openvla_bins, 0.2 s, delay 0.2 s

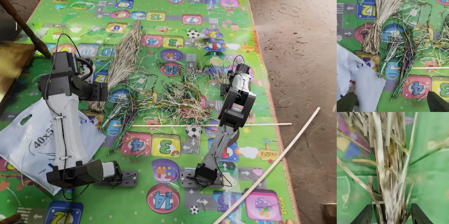R 339 -105 1064, 1 18 98, 100 7 -3, 52. L -289 -73 712, 0 -1 100, 100 2 0, 92. Camera 915, 0 -47 -88

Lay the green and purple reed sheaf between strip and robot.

129 122 122 128 128 128 145 131 131 136 125 128 129 255
